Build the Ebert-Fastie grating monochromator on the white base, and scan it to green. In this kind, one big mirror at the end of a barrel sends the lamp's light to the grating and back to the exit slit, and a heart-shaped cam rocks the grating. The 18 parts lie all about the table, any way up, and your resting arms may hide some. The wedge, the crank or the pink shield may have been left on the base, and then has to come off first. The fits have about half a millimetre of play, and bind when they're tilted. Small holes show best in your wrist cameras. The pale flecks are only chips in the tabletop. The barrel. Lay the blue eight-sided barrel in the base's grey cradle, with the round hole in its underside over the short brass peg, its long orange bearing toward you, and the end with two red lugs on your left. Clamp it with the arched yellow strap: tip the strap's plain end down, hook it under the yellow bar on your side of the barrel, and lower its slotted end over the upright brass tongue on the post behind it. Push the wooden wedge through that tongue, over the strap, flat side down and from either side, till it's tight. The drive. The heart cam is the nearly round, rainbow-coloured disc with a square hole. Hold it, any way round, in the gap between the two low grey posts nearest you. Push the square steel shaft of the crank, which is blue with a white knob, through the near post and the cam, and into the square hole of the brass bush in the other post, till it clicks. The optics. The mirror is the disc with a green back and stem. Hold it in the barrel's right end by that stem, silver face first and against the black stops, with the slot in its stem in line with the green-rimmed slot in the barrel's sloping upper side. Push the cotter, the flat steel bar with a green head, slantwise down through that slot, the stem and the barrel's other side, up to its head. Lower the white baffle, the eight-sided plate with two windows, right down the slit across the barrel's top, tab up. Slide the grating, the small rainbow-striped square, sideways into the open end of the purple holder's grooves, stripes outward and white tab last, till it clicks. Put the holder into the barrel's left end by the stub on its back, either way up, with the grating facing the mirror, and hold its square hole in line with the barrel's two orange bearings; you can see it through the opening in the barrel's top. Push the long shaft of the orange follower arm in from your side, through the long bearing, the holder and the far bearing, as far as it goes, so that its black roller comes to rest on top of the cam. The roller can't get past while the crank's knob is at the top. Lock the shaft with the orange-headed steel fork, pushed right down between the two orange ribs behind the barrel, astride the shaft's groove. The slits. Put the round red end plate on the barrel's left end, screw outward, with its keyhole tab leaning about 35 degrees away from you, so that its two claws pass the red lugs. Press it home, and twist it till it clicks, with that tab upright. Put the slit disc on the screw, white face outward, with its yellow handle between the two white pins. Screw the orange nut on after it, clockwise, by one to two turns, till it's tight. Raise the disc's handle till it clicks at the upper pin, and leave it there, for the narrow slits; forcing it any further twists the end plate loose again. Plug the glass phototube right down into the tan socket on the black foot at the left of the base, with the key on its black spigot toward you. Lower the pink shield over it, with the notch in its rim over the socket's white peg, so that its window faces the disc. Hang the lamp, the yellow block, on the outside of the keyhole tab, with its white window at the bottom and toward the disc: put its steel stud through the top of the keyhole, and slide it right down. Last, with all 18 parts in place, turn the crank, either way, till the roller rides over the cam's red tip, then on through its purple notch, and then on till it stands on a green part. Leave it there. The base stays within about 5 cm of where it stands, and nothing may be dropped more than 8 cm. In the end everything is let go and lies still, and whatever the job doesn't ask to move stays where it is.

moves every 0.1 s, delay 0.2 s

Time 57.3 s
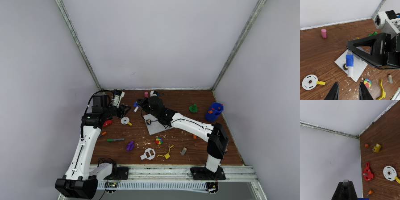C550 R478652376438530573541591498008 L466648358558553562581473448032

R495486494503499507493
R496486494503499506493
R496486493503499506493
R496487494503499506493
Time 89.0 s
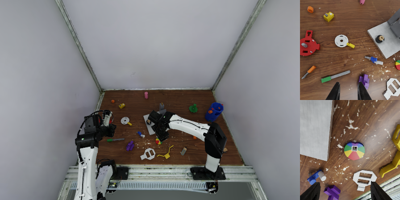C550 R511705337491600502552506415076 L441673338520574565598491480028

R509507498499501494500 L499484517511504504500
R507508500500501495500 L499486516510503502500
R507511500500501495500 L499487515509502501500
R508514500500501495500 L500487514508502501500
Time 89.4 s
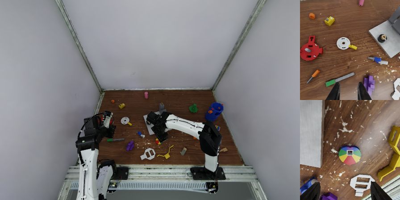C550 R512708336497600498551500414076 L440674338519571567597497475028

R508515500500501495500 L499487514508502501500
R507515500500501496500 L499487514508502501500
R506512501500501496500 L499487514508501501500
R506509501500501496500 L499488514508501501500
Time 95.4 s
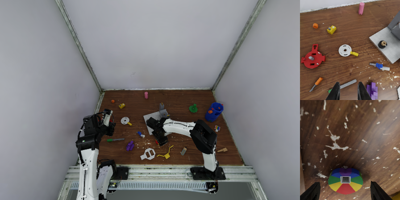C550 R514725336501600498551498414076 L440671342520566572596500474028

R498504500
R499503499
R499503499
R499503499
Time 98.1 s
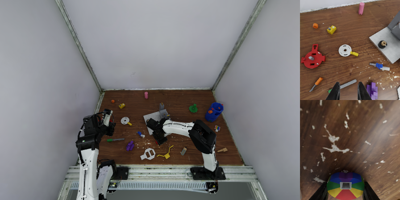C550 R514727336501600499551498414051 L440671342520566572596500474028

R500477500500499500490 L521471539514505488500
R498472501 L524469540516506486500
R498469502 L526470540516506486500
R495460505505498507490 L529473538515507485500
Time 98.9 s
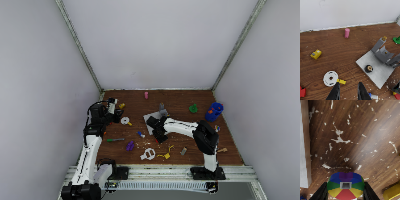C550 R513718337498600501551502414051 L452664363541547578591484462028

R488451514514497515490 L535483521511510485500
R489448515514497515490 L536484517510510485500
R490446516515497515490 L536483514510510485500
R491443517516497516490 L538484512509511485500
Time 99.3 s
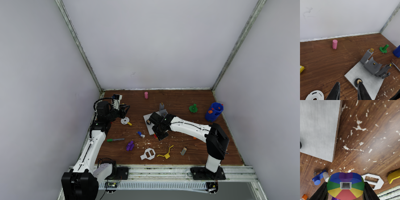C550 R510705340484598512551518416051 L463661371554534577584475452028

R491439519517497516490 L537486508508511485500
R492436521517497516490 L537487505508511485500
R492434521518497516490 L537487502508512486500
R493444518515498514490 L527488501506509489500
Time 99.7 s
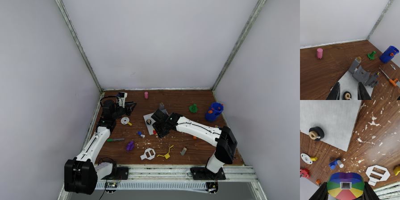C550 R508693342474594522551533420051 L474659374566522572574467442028

R495442518516498514490 L527488499506509489500
R496439518516498514490 L529490496505509489500
R497432520518498515490 L536494495505512488500
R497438518516499514490 L528497496504509491500
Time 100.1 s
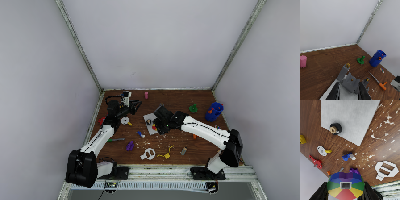C550 R507683344465589530549545425051 L484658375575511566564462433028

R499436517517499514490 L521495502503505494500
R501435516518499513490 L518492506503502496500
R503429517519499514490 L520492511503501497500
R502435515518499513490 L515491511503499498500
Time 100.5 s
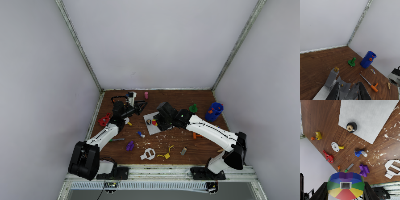C550 R507671348458582539546556431051 L493659375581505558555458427028

R504433514518499513490 L507489509504498498500
R506433513519499512490 L501488505504497499500
R508427514520499513490 L500489504504498499500
R507434512518499512490 L500490504503498499500
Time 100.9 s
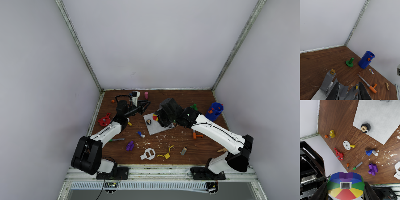C550 R508660350453575547542566438051 L497659376582504557553458426028

R509431511519499512490 L501490503503498499500
R511431511520499511490 L501490503503498499500
R513426511522500512490 L501491503503499499500
R512433509520500511490 L501490503503499499500
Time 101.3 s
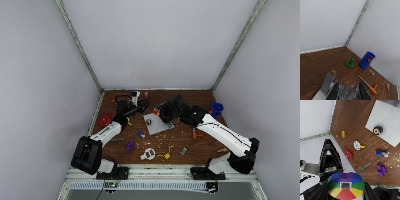C550 R509649353449567554539574445051 L497659377582504557553458427028

R513430508521500511490 L501491503503499499500
R515428509521500510490 L501491503503499499500
R518423510523501510490 L501491503503499499500
R516432507521500510490 L501491503502499499500
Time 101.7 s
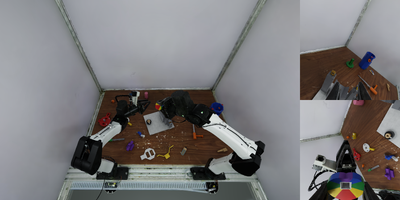C550 R512638355446558561536582455051 L497659377582504557553458427028

R517432508522500508490 L501491503
R519431510524501507490 L501491503
R521425513526501507490 L501493502
R515439524525501504490 L500494502
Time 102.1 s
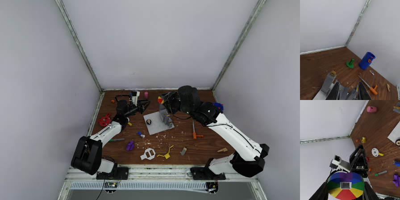C550 R515626358445548568533588465051 L497658377582504557553458426028

R510454533524501500490 L500495502
R503467532521500499490 L500495502
R495485530515498498490 L500495502
R490495526511497499490 L500495502
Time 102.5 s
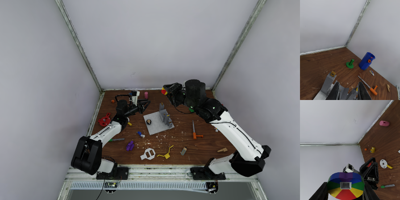C550 R520617366447537577533592478051 L497658377582503557553458426028

R489504525509496499490 L500496502
R491501519508496500490 L500497501
R491504518506496501490
R490504517506496502490
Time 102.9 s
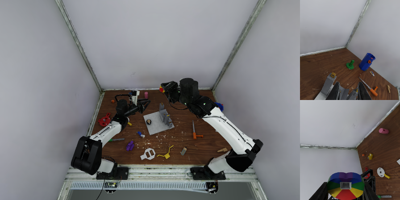C550 R517624375450538578539590481051 L497657377582503558554459426028

R489509519506496502490
R490505516506496502490
R490507516505496502490
R490507515505496503490
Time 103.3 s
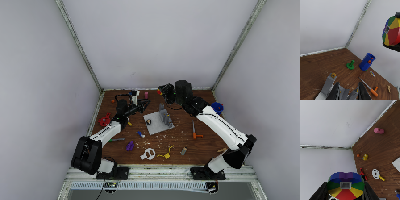C550 R515634379451542576543588479051 L497657378581503558554459426028

R490509516505496503490
R491506514505497503490
R492503513506497504490
R493497512507497504490
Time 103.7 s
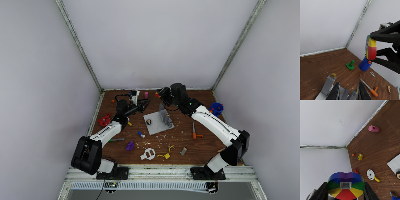C550 R512645383451547574546586476051 L497657378581502558554459426028

R494494511507497505490
R494493511507497505490
R495492510507497505490
R495490509507497505490
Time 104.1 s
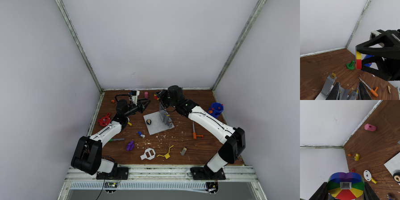C550 R511652385451548573547585475051 L497657378581502558554459426028

R496488509507498505490
R496487509507498504490
R497488508507498504490
R497489508507498504490
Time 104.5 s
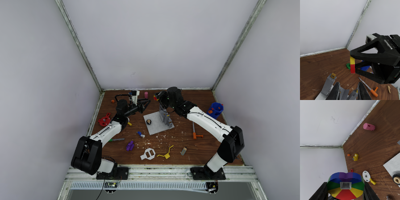C550 R510655386451548572547585475051 L497657378581502558554459426028

R497487507506497504490
R497484507507497504490
R498481506507498504490
R498479506507498504490
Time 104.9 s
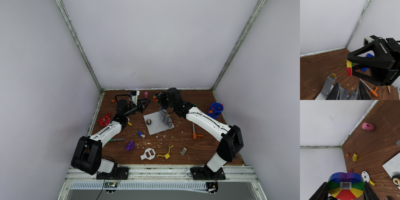C550 R509658387451549572547585475051 L497657378581502558554459426028

R498480505507498504490
R498480505507498504490
R498480505507497504490
R498480505507497504490
R498480505507497504490
R498480505507498505490
R498480505506498505490
R499482504506498504490
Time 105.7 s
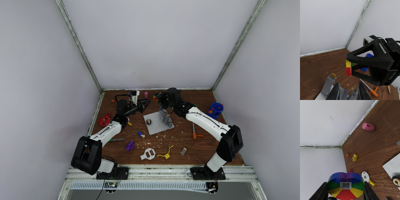C550 R509658387450548572547585476051 L497657378581502558554459426028

R499484503505498503490
R499485503505499503490
R499485503505499503490
R499485503505499503490
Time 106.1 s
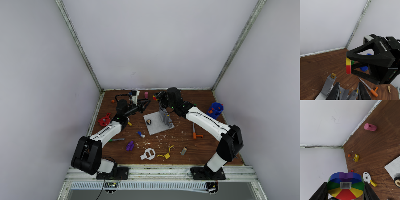C550 R509656387449547573546586477051 L497657378581502558554459426028

R499485503505499503490
R499485503504498503490
R499485503504498503490
R499485503504498503490
R499485503505499503490
R499486503505499503490
R499486503504499503490
R499486502504499503490
R499486502504499503490
R499486502504499503490
R499486502504498503490
R499486502504498503490 L506503503499500499500
R499487502504499503490 L511506506498501498500
R499487502504499502490 L515508509497501498500
R499487502504499502490 L515510510497501498500
R499488502504499502490 L510506507
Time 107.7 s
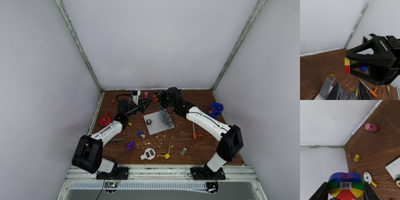C550 R509656388449546573546586478051 L499658378582502557553458426028

R499488502504499502490 L508502506
R499488502504499502490 L507499507
R500488502504499502490 L507498508
R499488502503499502490 L507500508
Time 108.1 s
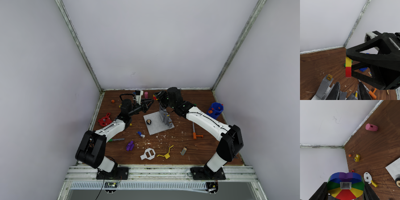C550 R509656388449546573546586478051 L503660380583503556551456427028

R500489501503499502490 L505502506
R500490501503499502490 L506503506
R500490501503500502490 L507503506
R500490501503500502490 L506503506
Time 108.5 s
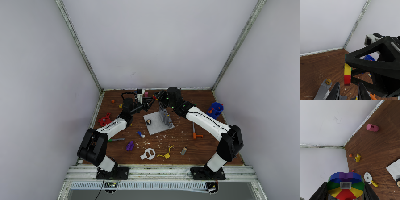C550 R509655388449545573545586479051 L505659382583502556551456426028

R501491501 L503503504
R500491501 L501503503
R500491501 L500503502
R500492501 L500503502
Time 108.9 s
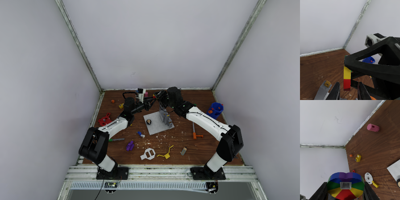C550 R509655388448544573545587479051 L507659383582502557551456426028

R500492500 L500503502
R500491501 L500503502
R500492501 L501503501
R500492500 L500503501
R500492500 L500502501
R500492501
R500492500
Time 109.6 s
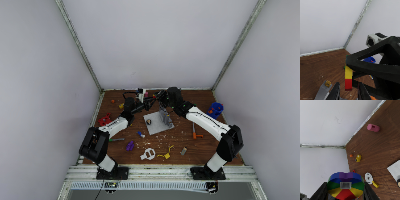C550 R509655388448544573545587479051 L507659383582502557552456427028

R500492500
R500492500
R500492500
R500492500
R500493500
R501493500
R501494500
R502495500
R502495500
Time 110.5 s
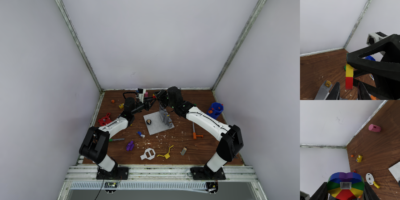C550 R509654388448543574544587480051 L507659384582502557552456427028

R502496500
R501496500
R501496499
R501496499
R501496499
R501496499
R501496499
R501496499
R501496499 L500500500499500500472
R501496499 L500500500500500500472
R501496499 L500500500500500500489
R501496499 L500500500499500500493
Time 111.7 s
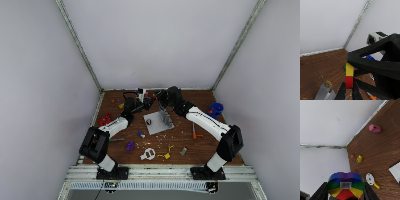C550 R509654388448543574544588481051 L507660384582502557552456427010

R501497499 L500500500499500499493
R501497499 L500500500499500499493
R501497500
R501497499
R501497499
R501497499
R501497499
R501497499
R500497499
R500497500
R500498500
R500498500
R500498500
R500498500
R500498500
R499498500
R499498500
R499498500
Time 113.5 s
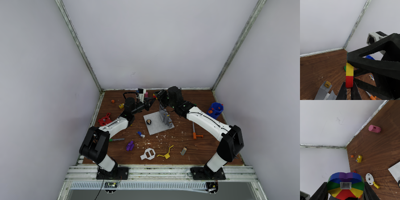C550 R509654388448543574545587481051 L508659383582501557551456426008

R499498500500500501514
R499498500500500501509
R499498501500500501505
L500501499503500503493
R499503502 L500502499504500504493
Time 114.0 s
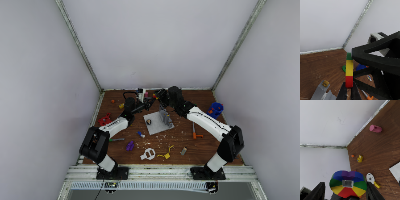C550 R509653388448542574544588481061 L508659383582501557550451428008

R499503502 L500502499504500504493
R499503502 L500502499504500504493
R499503502 L500502499504500504493
R499503502 L500502500504500504493
R499503502 L500502500504500504493
R499503502 L500502500503500503493
R499503502 L500502500503500503493
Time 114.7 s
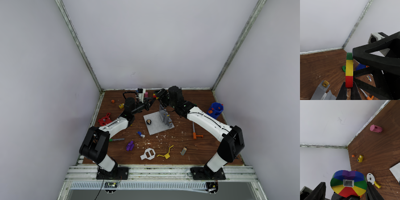C550 R509652388447542574544588482060 L508659383582501557550452428008

R499502501 L500502499503500503493
R499502501 L500502500503500503493
R499502501 L499502500503500503493
R499502501 L499502500503500503493
R499502501 L500502499502500503493
R499502501 L500502499502501502493
R499502501 L500502499502501502493
R499502501 L500502499502500502493
R504499494 L497492500502500503493
R510494486 L494483500503500503493
R515491479 L490474500503499503493
R519488472 L487465499504498503493
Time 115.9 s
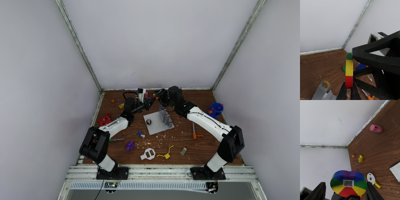C550 R509652388447542574544588481060 L508659384582502557551452428008

R515494467499496493500 L485458496506498504493
R508505466498493487500 L484458495506498504493
R498521471497490481500 L478459493506497506493
R489529473497487477500 L474461492505495508493
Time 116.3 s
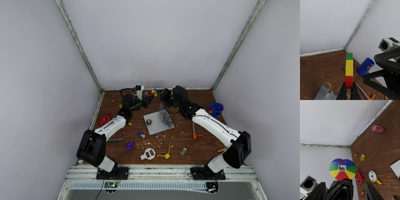C550 R513646382447540575543589484060 L504652384581503559553453430008

R490524479498488481500 L479470492504496507493
R490521484499489482500 L475471489504495509493
R490524487499489482500 L471475487503494510493
R487526486499488481500 L464474486503492512493
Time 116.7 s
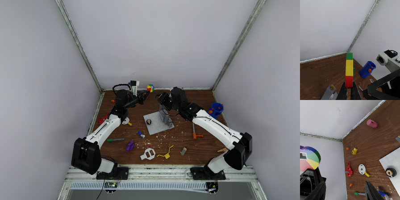C550 R511650376446548569557581488060 L497641383578504563558457431008

R486528484499487481500 L461475481503491513493
R487527484499487481500 L460479478503491514493
R488526484499487481500 L459487477501490515493
R488526484499486481500 L459497476499490516493
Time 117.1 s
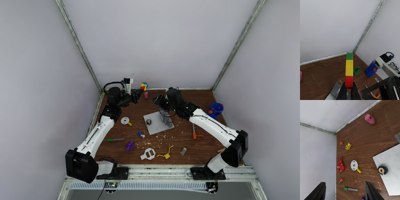C550 R507655373447556564569572494060 L487634379572510569567463436008

R488527483499486481500 L459503474498490517493
R489527483499486481500 L461507473498490517493
R490528482499486481500 L463511472497491517493
R490527482499486482500 L464514471497492517493
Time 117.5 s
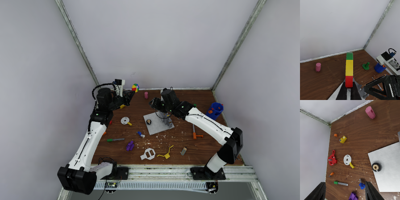C550 R502659371448563558579562504060 L474632373562520576578470445008

R491527482499486482500 L465517471496492517493
R492527482499486482500 L467523471495493517493
R492527481499485482500 L470529471493493517493
R493527481500485482500 L471535472492494517493
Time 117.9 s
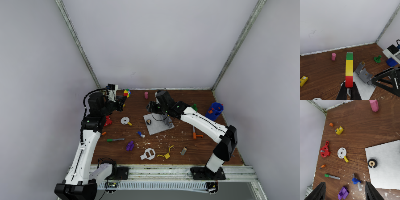C550 R498665367450569552585551514060 L462635365550530581587479455008

R493527481500485482500 L473541472490494516493
R494528481499485483500 L474543473489495515493
R494527482499485483500 L476542473489496514493
R495528481499485483500 L478542474489497513493
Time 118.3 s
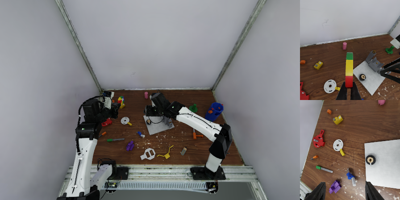C550 R494670363452575546588540527060 L453643357538541583592488464008

R495527480499484483500 L480544474489497512493
R495527479499484483500 L482544474488498512493
R496527480499484483500 L484545476488498511493
R497528479499484483500 L485545478489499510493
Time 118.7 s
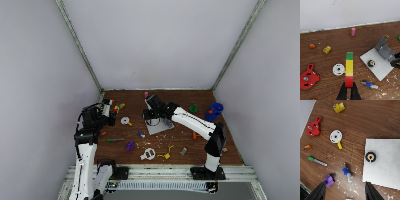C550 R490676360456580540588529539060 L445655350528554579595493471008

R498529479499484483500 L486546479489499509493
R497532477499481481500 L490532484492500507493
R496534475499479480500 L496516490496502505493
R496538473499477479500 L499505494499503504493
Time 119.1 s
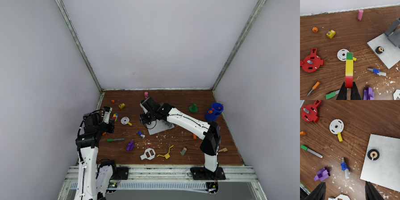C550 R487681355460585534584519551060 L441668344521564574597497475008

R498540472499476478500 L500502496500503503493
R500541474498478480500 L500503496500502503493
R501539479498481482500 L500503496499502502493
R503535482498484484500 L500503496499502502493
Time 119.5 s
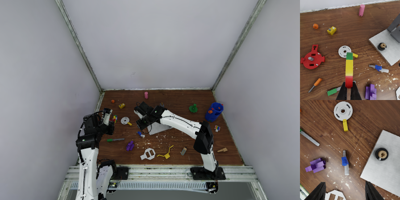C550 R483690349466590526573508568060 L440670343520566573597498475008

R504528485499487487500 L500503496499502502493
R505524488499491490500 L500503496499502502493
R506521491499494492500 L500503496499502502493
R506522493499496493500 L500503496499502502493
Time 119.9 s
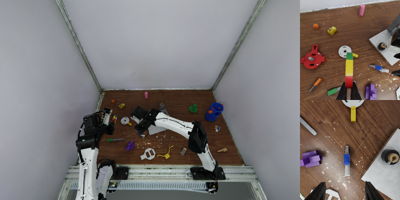C550 R481698346472593522563501577060 L440670343520566573597499475008

R506524494498497493500 L500503496499502502493
R506526494498498493500 L501502497
R507527494498498493500 L501501497
R507527493498498493500 L501501498
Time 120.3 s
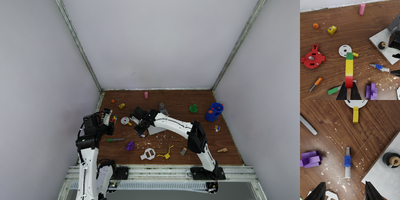C550 R480700346471593522561501579060 L440670343519566572597499475008

R508524493498498493500
R508522493498498493500
R509519492498499493500
R510518492498499492500
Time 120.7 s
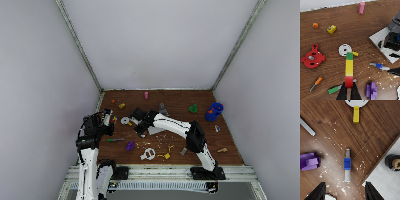C550 R479702347471593522561501579060 L440670342519567572597500474008

R511518491497499492500
R511518491497499492500
R511517491497498493500
R511516491497498493500
